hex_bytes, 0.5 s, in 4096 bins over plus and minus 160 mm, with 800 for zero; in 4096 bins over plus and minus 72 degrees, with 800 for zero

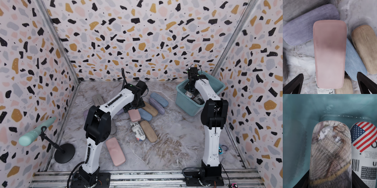R 397 772 680, 32 86 39, 70 5 -71, 58. L -36 767 519, -6 97 24, 93 -3 36, 93. Camera 878, 2 77 64, 100 -2 0

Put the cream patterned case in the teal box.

7BD7D99157F07FC80840A7FE7F69F280F8357F8103
